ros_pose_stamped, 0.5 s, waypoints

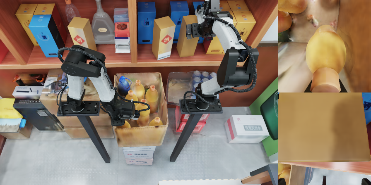R 309 -295 202, 61 7 -79, 12 -99 0, 93. L -34 107 -107, 2 -10 -99, -100 -8 -1, 26. Camera -482 6 868, 55 0 -84, -2 -100 -1
right_pose: {position: {x: 0.3087, y: -0.2952, z: 0.2019}, orientation: {x: -0.945, y: -0.055, z: -0.321, w: 0.019}}
right_gripper: {position: 0.0935}
left_pose: {position: {x: -0.0344, y: 0.1068, z: -0.1072}, orientation: {x: 0.734, y: -0.677, z: 0.041, w: 0.032}}
left_gripper: {position: 0.0257}

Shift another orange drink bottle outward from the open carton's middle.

right_pose: {position: {x: 0.3091, y: -0.2952, z: 0.2031}, orientation: {x: -0.944, y: -0.056, z: -0.324, w: 0.018}}
right_gripper: {position: 0.0940}
left_pose: {position: {x: -0.0344, y: 0.0938, z: -0.1065}, orientation: {x: 0.727, y: -0.682, z: 0.055, w: 0.049}}
left_gripper: {position: 0.0428}
